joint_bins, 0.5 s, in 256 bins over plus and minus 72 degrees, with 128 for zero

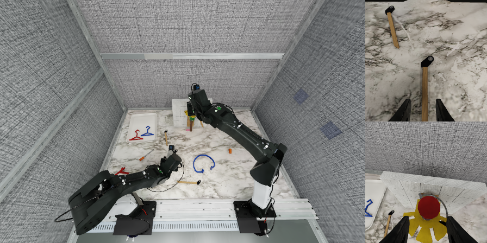R joints 42 113 119 -42 29 18, 453 1 327, 86 12 -50, 15 -99 2, 50. L joints -48 79 26 0 -27 -30, 257 132 48, 70 -10 -70, -15 -99 0, 34. Camera -57 67 796, 64 0 -77, 0 -100 0

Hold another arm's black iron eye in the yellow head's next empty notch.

128 128 128 128 128 128 140 132 143 129 145 130 133 97
